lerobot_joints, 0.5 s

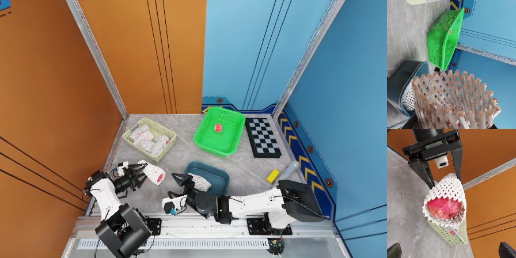R joints 86 90 47 36 32 -54, 123 142 214, 59 80 -13, 48 -22 85, 93. L joints 45 59 37 -76 77 -4, 202 273 192, 67 -71 -22, 30 -1 95, 55. Camera -135 50 879, 65 0 -76, 0 -100 0
{"right_j1.pos": 85.7, "right_j2.pos": 89.8, "right_j3.pos": 46.6, "right_j4.pos": 36.5, "right_j5.pos": 31.8, "right_j6.pos": -54.2, "right_grip.pos": 94, "left_j1.pos": 45.3, "left_j2.pos": 59.4, "left_j3.pos": 37.2, "left_j4.pos": -76.3, "left_j5.pos": 77.5, "left_j6.pos": -3.9, "left_grip.pos": 55}

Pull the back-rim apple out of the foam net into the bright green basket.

{"right_j1.pos": 81.5, "right_j2.pos": 103.8, "right_j3.pos": 58.1, "right_j4.pos": 40.6, "right_j5.pos": 27.4, "right_j6.pos": -50.0, "right_grip.pos": 94, "left_j1.pos": 45.9, "left_j2.pos": 59.6, "left_j3.pos": 37.6, "left_j4.pos": -79.7, "left_j5.pos": 78.5, "left_j6.pos": -0.8, "left_grip.pos": 16}
